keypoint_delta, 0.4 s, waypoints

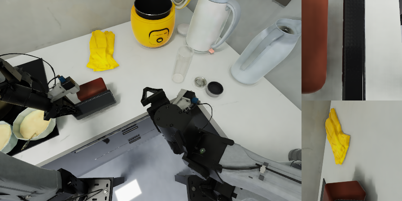R 6 409 212, -38 41 83, 35 89 -28, 92. L -278 481 206, 61 79 5, 43 -28 -85, 13. Camera 549, 1 89 46, 100 -1 0

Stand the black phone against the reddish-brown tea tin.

R500500500502504499498496502 L497505504493504516503497494
